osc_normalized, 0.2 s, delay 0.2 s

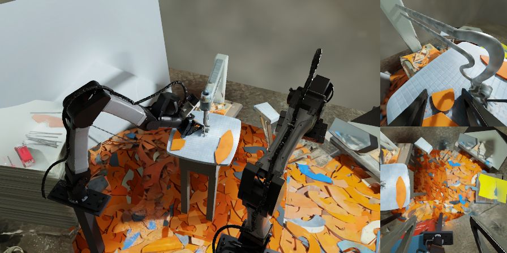R 274 -358 203, 46 0 -89, -2 -100 -1, 93. L 401 15 12, 68 -54 -50, -62 -78 0, 60. Camera -572 -317 1003, 67 24 -70, 35 -94 1

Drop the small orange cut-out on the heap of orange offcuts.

[0.000, 0.000, 0.000, 0.000, 0.000, 0.000, -1.00, 0.001, 0.000, 0.002, 0.000, 0.000, 0.000, -0.05]
